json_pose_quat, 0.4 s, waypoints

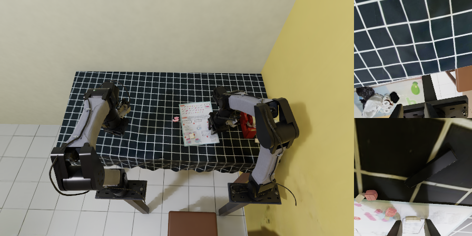R 286 -121 19, -9 24 -97, -96 -29 1, 26. L 201 292 137, -1 0 -100, -25 -97 0, 25. Camera -174 30 879, 52 2 -85, 3 -100 -1
{"right": {"position": [0.286, -0.121, 0.019], "rotation": [0.071, -0.795, 0.593, 0.107], "gripper": 0.026}, "left": {"position": [0.201, 0.292, 0.137], "rotation": [0.000, 0.992, -0.128, -0.005], "gripper": 0.025}}

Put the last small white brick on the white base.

{"right": {"position": [0.286, -0.121, 0.017], "rotation": [0.072, -0.795, 0.593, 0.105], "gripper": 0.027}, "left": {"rotation": [-0.001, 0.992, -0.124, -0.004], "gripper": 0.026}}
